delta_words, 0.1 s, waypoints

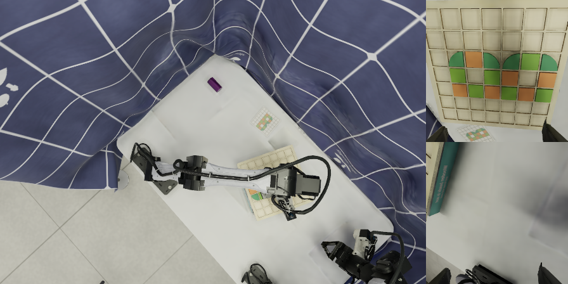R 396 1084 -220, -36 90 25, 71 44 -55, 73. L 210 1048 0, 11 99 -3, -94 9 -33, 78. Camera 1234, 0 99 13, 100 0 0

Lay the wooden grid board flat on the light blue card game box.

R right 0 tipright 1 close 1 L right 4 down 23 away 2 tipleft 4 close 1
